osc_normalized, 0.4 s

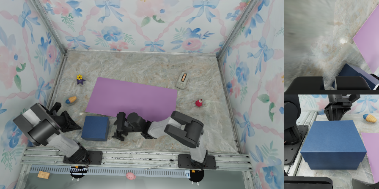R 149 151 18, 2 93 -37, 100 -3 -1, 74. L 151 351 28, 22 -59 -78, 52 -60 61, 0. Camera -125 0 976, 47 0 -88, 4 -100 2

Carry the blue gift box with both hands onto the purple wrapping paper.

[-0.007, 0.107, 0.001, 0.004, -0.002, 0.006, -1.00, -0.015, -0.086, 0.005, -0.001, 0.001, 0.006, 1.00]
